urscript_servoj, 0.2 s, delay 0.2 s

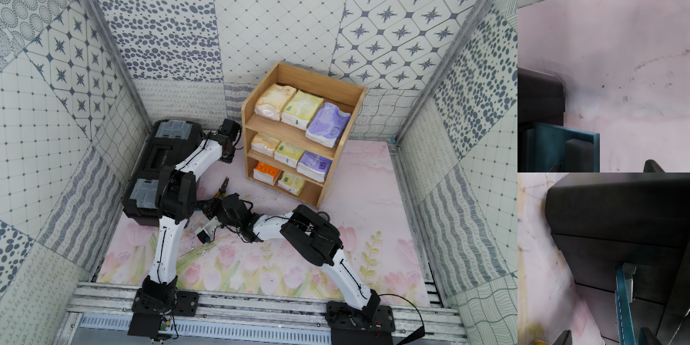R joints 58 132 78 35 -9 -94, 309 232 65, 37 86 -34, 13 32 94, 46. L joints -17 134 116 -45 -25 -4, 554 212 78, 49 29 -82, -3 -94 -35, 54. Camera -138 0 959, 57 4 -82, 7 -100 0
servoj([1.0093, 2.3120, 1.3664, 0.6085, -0.1502, -1.6484]) # right
rq_move(126) # right
servoj([-0.2958, 2.3458, 2.0318, -0.7905, -0.4386, -0.0626]) # left
rq_move(104) # left

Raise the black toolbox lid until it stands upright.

servoj([1.0072, 2.3272, 1.3495, 0.5545, -0.1403, -1.6449]) # right
rq_move(129) # right
servoj([-0.3460, 1.9809, 1.5029, -0.5636, -0.6729, 0.0695]) # left
rq_move(222) # left
